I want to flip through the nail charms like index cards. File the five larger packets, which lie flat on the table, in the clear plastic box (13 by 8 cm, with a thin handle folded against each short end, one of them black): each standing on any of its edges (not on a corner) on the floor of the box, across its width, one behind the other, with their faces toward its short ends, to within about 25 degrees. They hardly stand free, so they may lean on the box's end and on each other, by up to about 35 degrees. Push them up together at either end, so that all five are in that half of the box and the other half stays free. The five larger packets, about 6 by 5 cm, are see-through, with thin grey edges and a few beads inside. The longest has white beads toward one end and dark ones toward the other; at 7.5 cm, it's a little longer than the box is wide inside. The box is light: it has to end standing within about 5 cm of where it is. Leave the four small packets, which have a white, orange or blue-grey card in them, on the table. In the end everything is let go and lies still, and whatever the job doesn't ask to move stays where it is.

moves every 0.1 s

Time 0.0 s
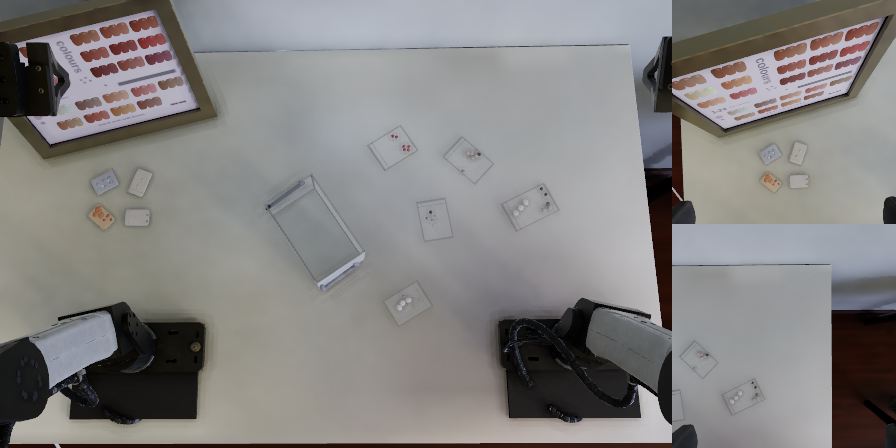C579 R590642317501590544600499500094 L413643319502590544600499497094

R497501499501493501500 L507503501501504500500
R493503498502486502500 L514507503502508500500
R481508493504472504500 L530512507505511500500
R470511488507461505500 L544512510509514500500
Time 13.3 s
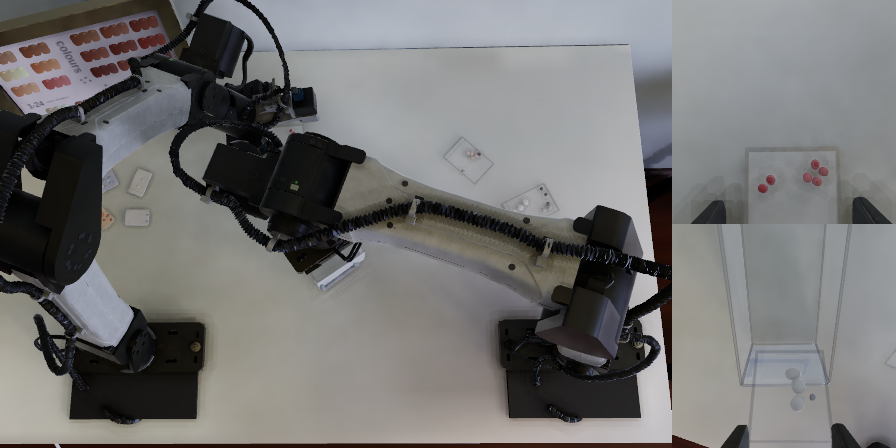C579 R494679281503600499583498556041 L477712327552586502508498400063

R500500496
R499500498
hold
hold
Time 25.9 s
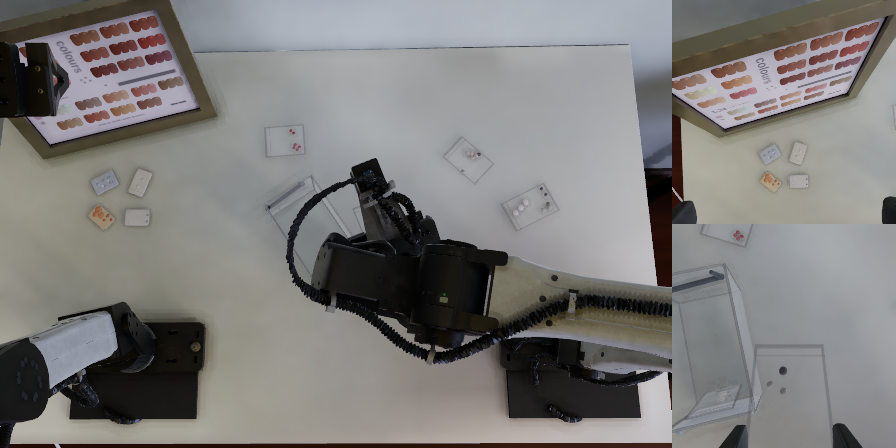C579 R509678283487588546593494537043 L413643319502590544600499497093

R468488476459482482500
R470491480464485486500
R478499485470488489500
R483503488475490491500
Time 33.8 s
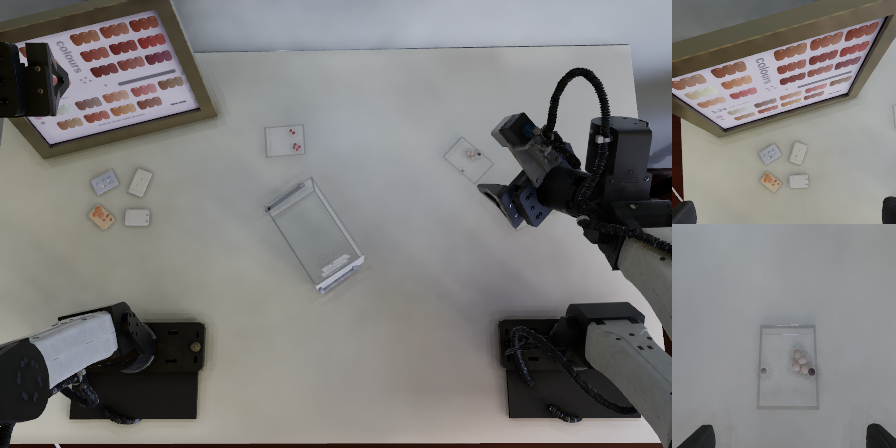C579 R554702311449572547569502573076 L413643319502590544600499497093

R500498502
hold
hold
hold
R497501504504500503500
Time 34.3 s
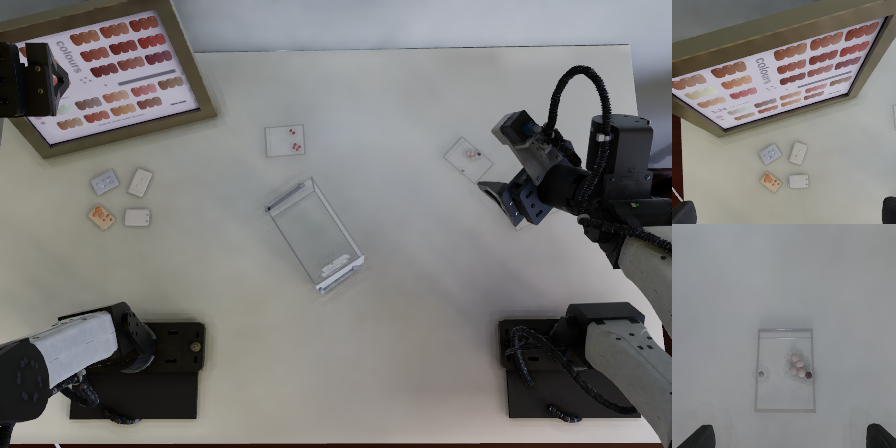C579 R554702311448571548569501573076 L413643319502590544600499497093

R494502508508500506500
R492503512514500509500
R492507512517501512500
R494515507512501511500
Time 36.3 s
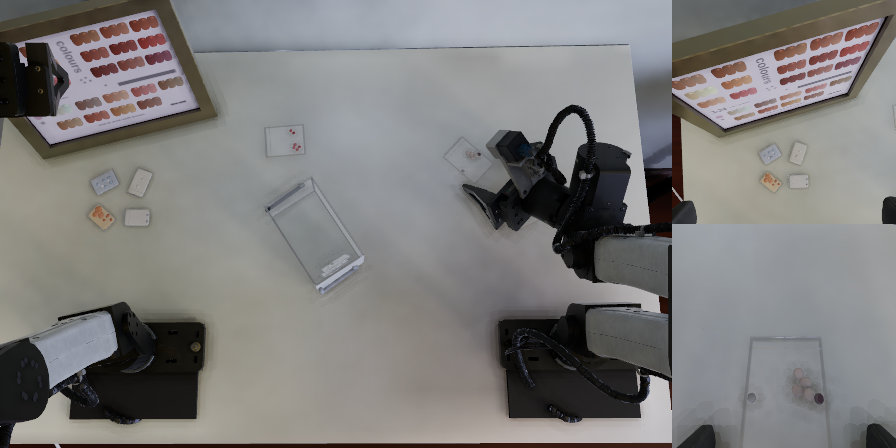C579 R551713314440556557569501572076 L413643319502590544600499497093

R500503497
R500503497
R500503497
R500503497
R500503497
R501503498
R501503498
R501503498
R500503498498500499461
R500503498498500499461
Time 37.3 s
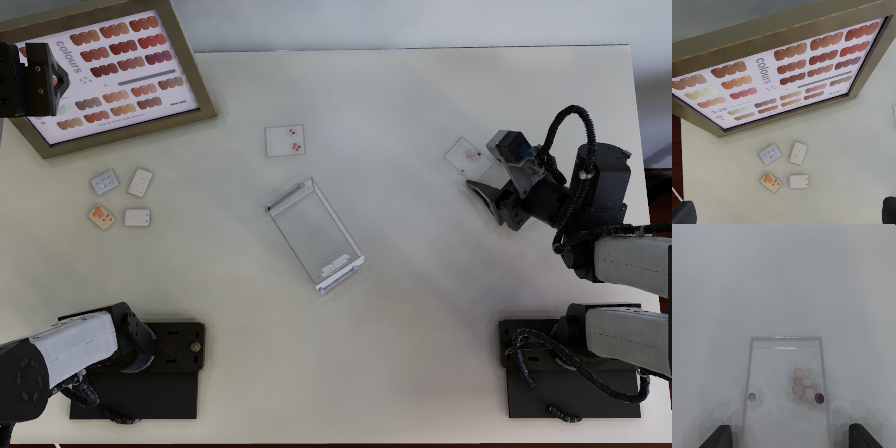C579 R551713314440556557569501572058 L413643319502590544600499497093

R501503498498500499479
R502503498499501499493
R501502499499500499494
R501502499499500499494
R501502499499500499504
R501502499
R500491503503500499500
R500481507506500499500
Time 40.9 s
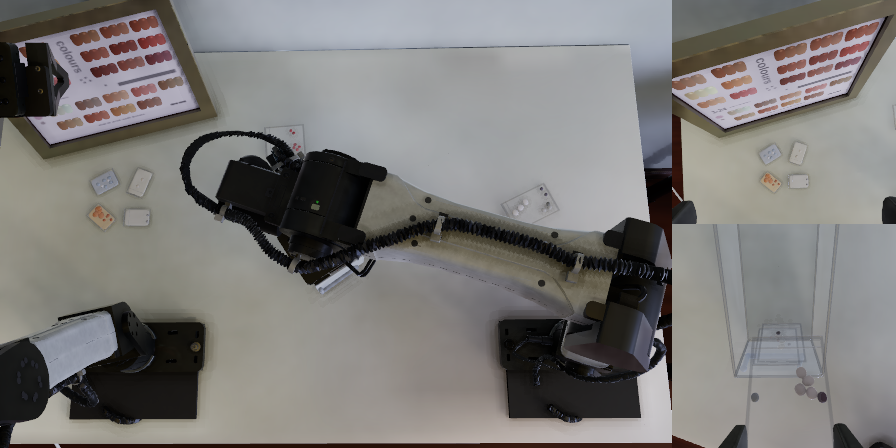C579 R496678279500600503584498555043 L413643319502590544600499497093

R495501502
R496501502
R498500501
hold
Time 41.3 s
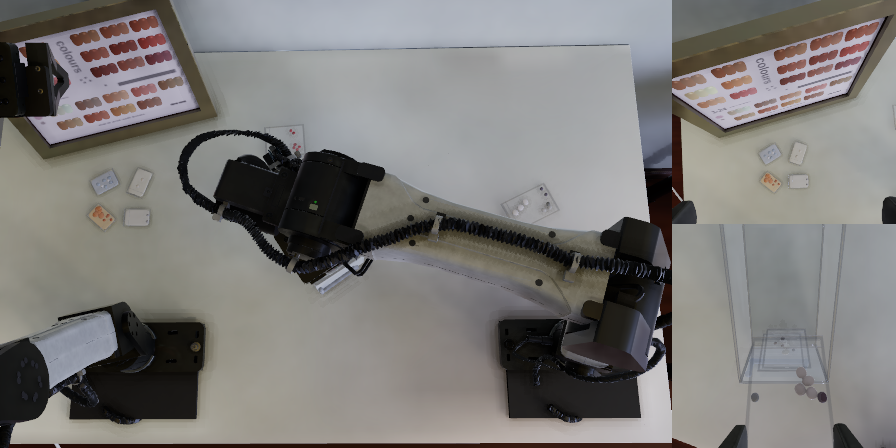C579 R495678279498600504584499555043 L413643319502590544600499497093

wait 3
R500508499497499498500
R501516497494499497500
R501527495487499493500
R503534494482499490500
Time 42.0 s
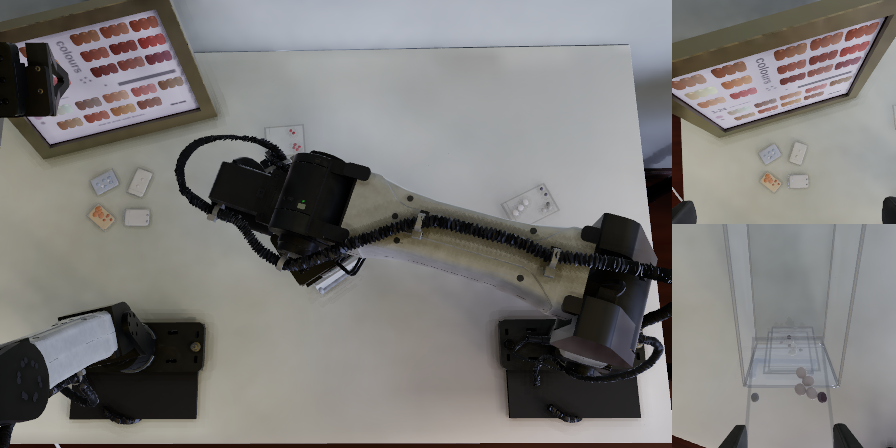C579 R493683277502600497584500555043 L413643319502590544600499497093

R504537496480499488500
R506532499481500488500
R507524499484500490500
R509519497486499491500
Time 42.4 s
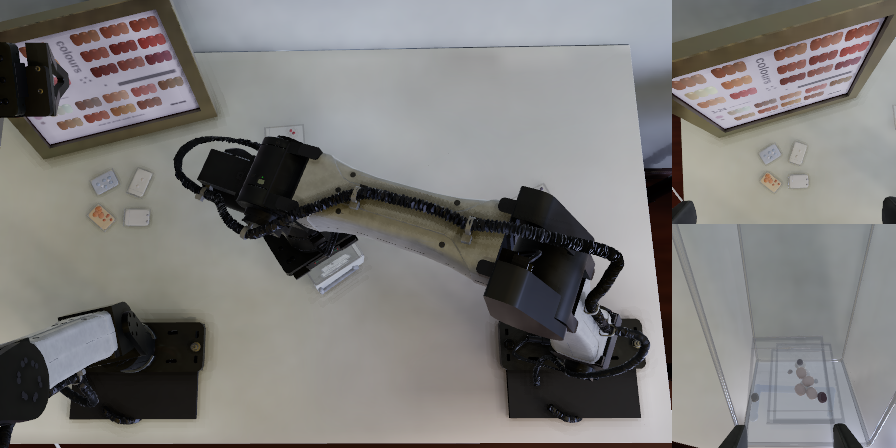C579 R491695278510598483584501554043 L413643319502590544600499497093

R512515495488499492500
R514512494491499493500
R515508493493499494500
R517507492494499494500
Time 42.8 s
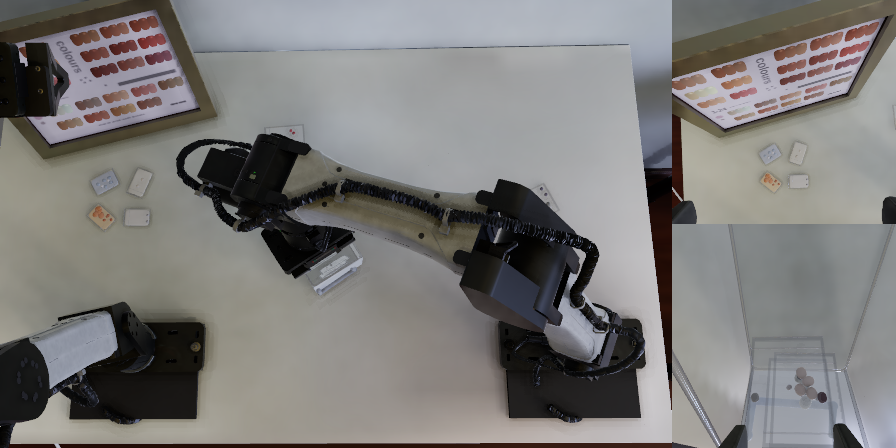C579 R491698278513597478584501554043 L413643319502590544600499497093

R517506493494499494500
R516506494495499494500
R514504495495499495500
R514504496496499495500
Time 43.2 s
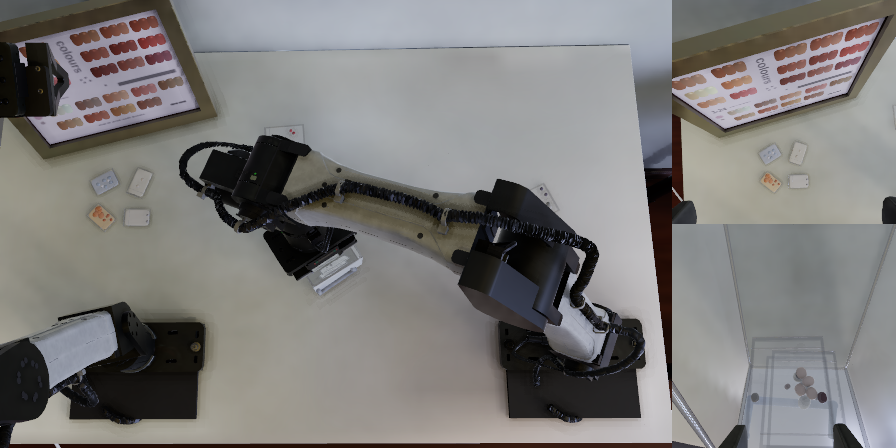C579 R492699277514596477584501554043 L413643319502590544600499497093

R514504496496499495514
R514504496496500495512
R512503496496500496508
R510501498497500497500
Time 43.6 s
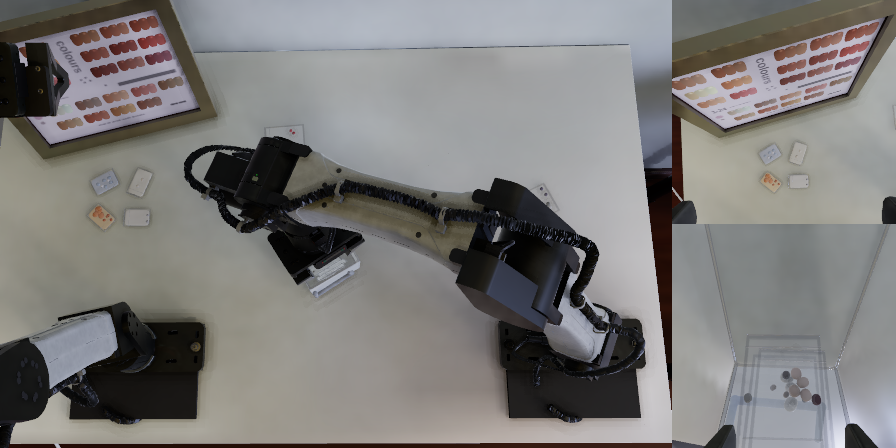C579 R493700276515596475584501555055 L413643319502590544600499497093

R508499499498500497500
R507499499499500497500
R506499499499500497500
R504499500
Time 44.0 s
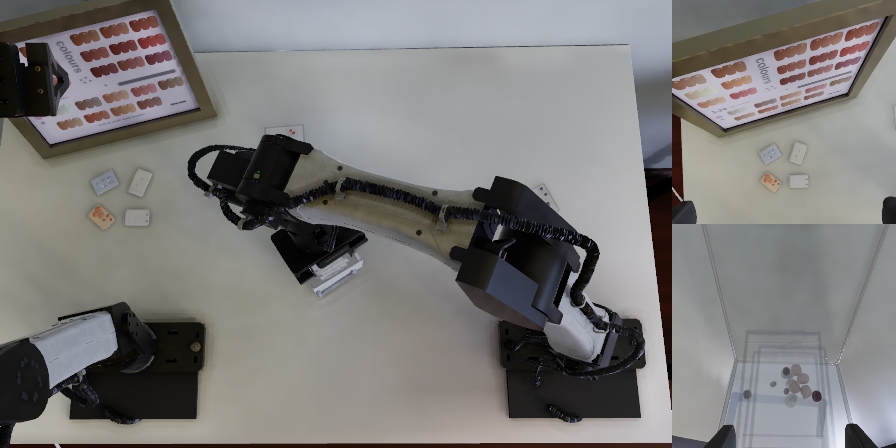C579 R495700276517595473584501555055 L413643319502590544600499497093

R503499500
hold
hold
hold
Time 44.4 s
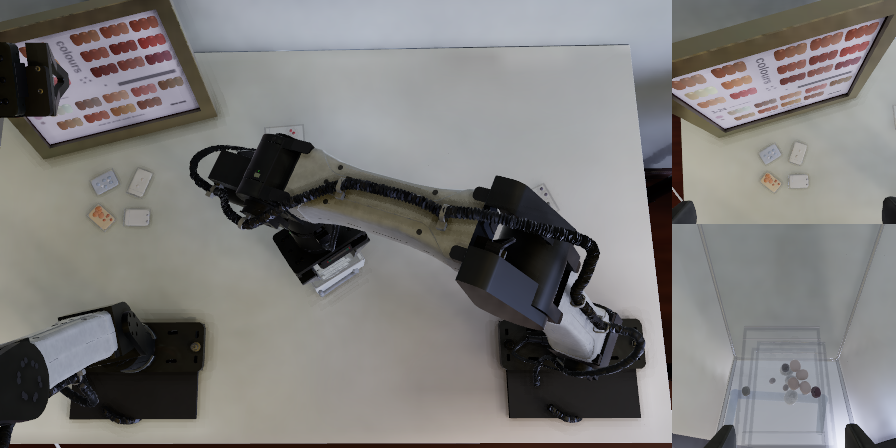C579 R496700276518594473584500555055 L413643319502590544600499497093

hold
R498500502
R497499503501500501500
R495497504
R494495506
R493486508503500503500
R492477510505500504500
R490463512512496511500
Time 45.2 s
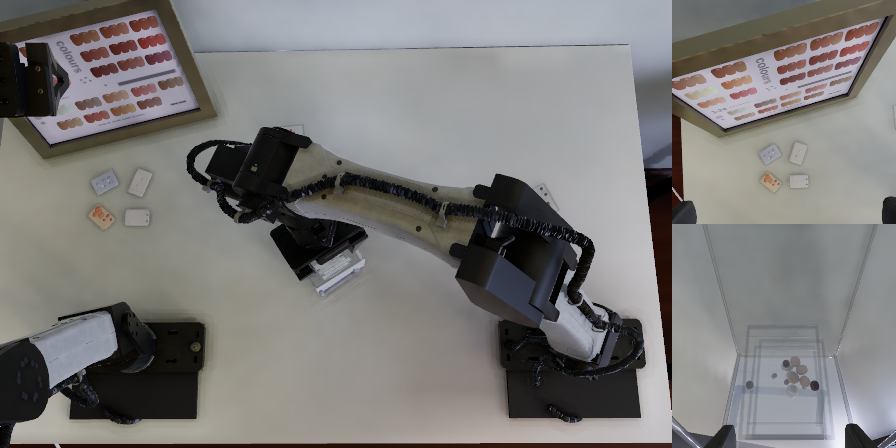C579 R495697277518595473584500554055 L413643319502590544600499497093

R489451515518492517500
R481446532522478529505
R471444549524466540505
R467458565524460543510
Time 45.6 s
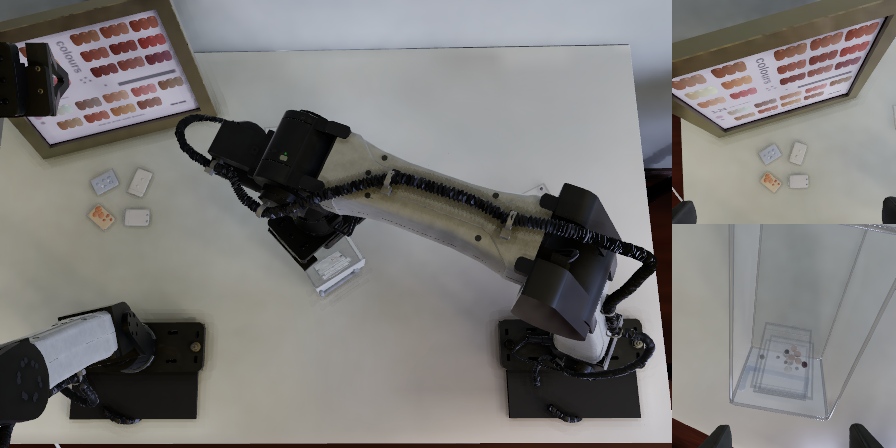C579 R492685284499599487571510570061 L413643319502590544600499497093

R468472576524460542508
R468483580525461542511
R464484577526459544508
R463486573526460545511
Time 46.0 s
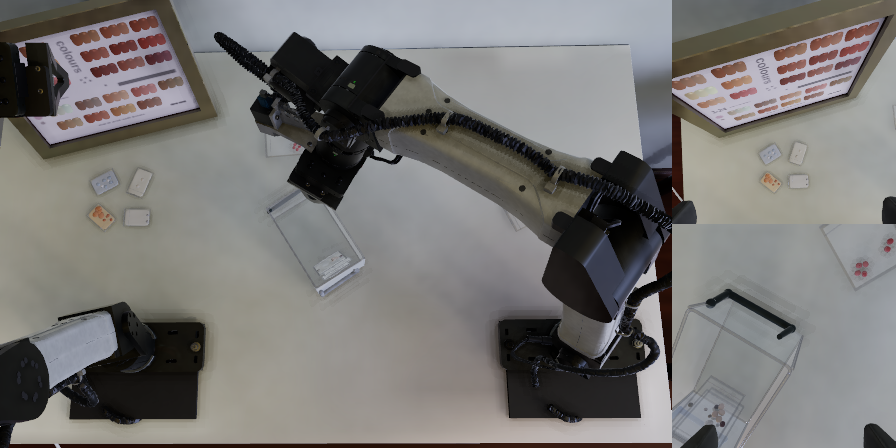C579 R492688307473596494543517589075 L413643319502590544600499497093

R461485573528461546507
R464494564527465543500
R467505556525468539500
R471519538520473531500
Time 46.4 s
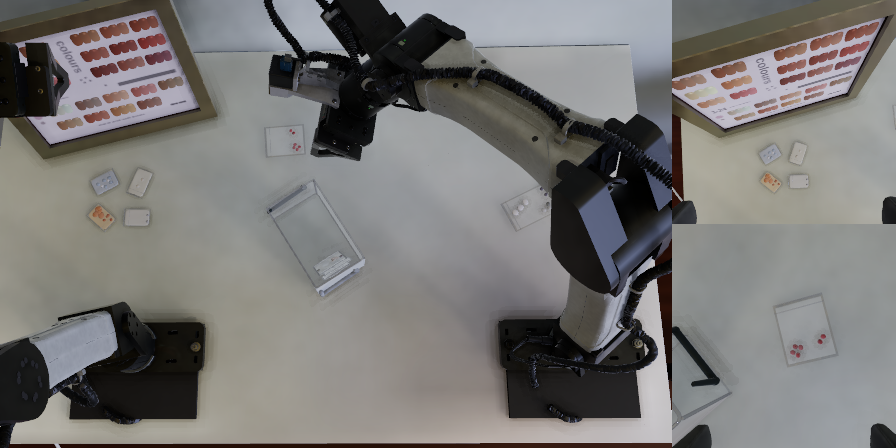C579 R491694324446584496513513598080 L413643319502590544600499497093

R475525525517477526500
R478516513514482521500
R480507508512487519500
R480494509511491516500
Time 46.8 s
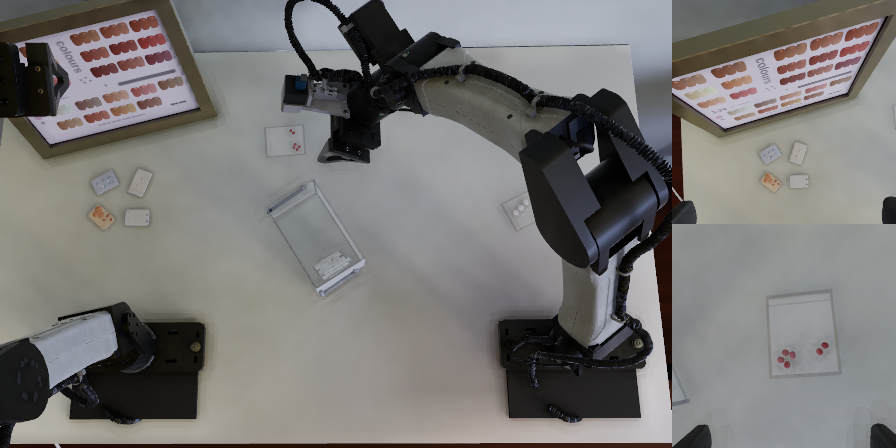C579 R490706325439579490498511599080 L413643319502590544600499497093

R481488510510494514500
R481484512509496512500
R483485511508497511500
R484486510507497510500
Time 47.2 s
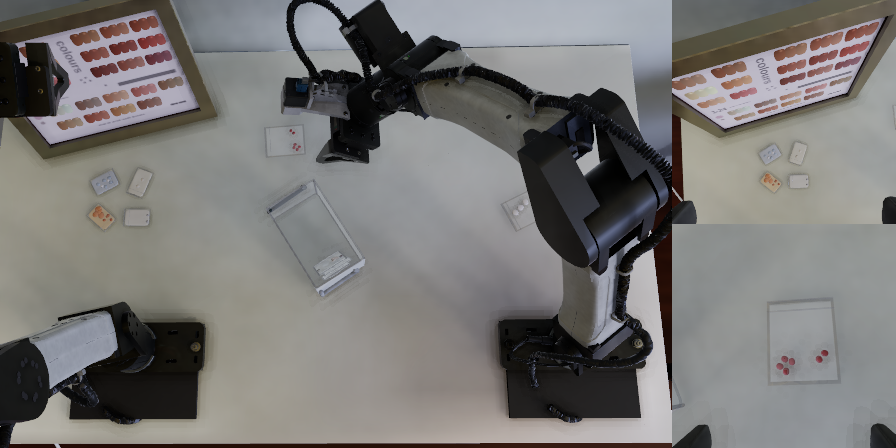C579 R490706325437577491496509600080 L413643319502590544600499497093

R484486510507497510500
R486488509506498509500
R489490508506499507500
R492492507505499505500
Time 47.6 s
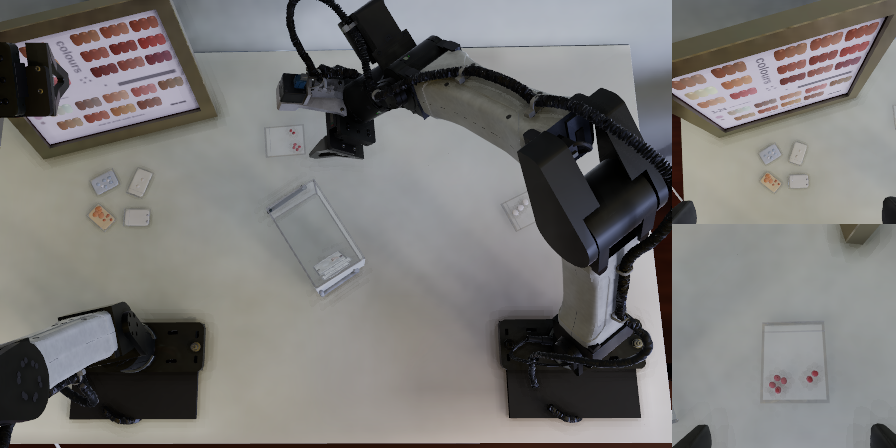C579 R487703327432573492493504600080 L413643319502590544600499497093

R495495504503500503500
R497497502
hold
hold
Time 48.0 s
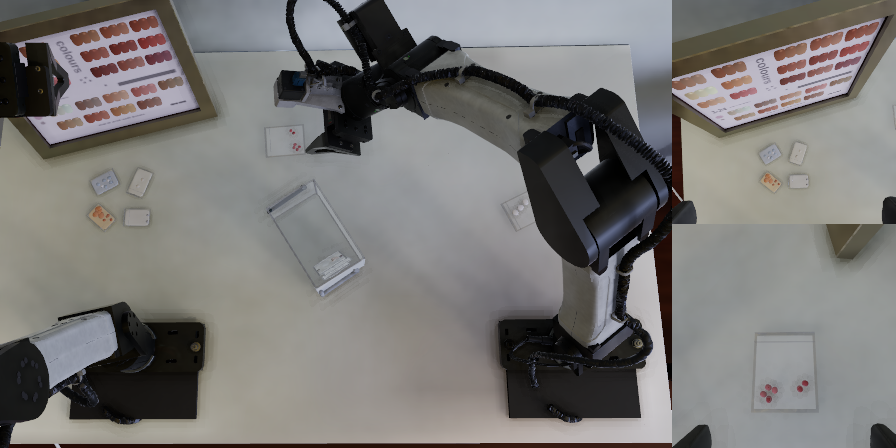C579 R485702328430571494493502600080 L413643319502590544600499497093

hold
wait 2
R496501499500500505500
R492501500500500510500
R487501502501500517500
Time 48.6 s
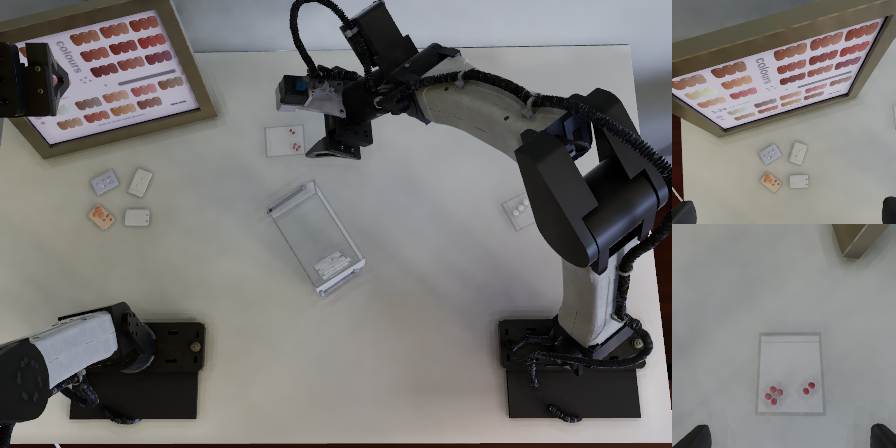C579 R485704327429570493492502600080 L413643319502590544600499497093

R483497507503500522500
R487505507502500520500
R493514506500501516500
R496518505499501510500
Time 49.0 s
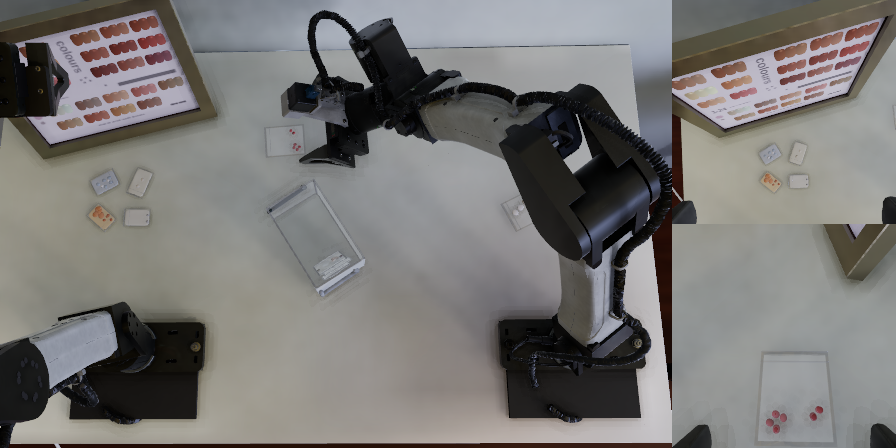C579 R483708326418557492492502600080 L413643319502590544600499497093

R497517505499501506500
R496511506500501504500
R498509505500501503500
R500507503
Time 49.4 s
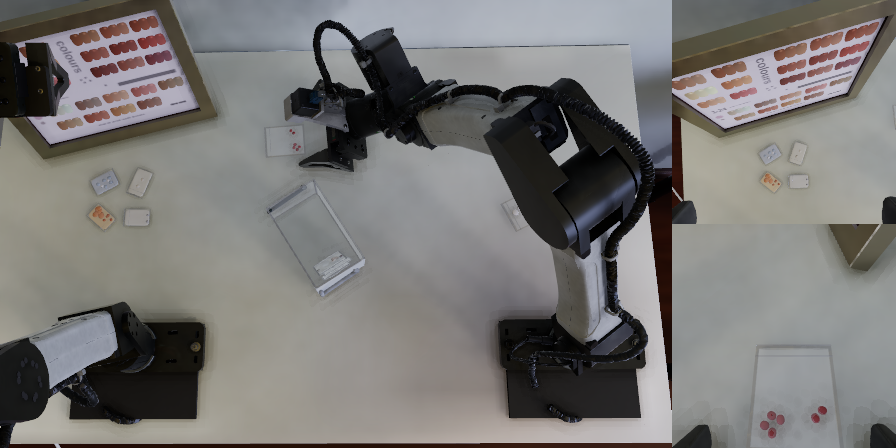C579 R482712326416554492492501600080 L413643319502590544600499497093

R500506502
R501504503
R500503503
R501503503
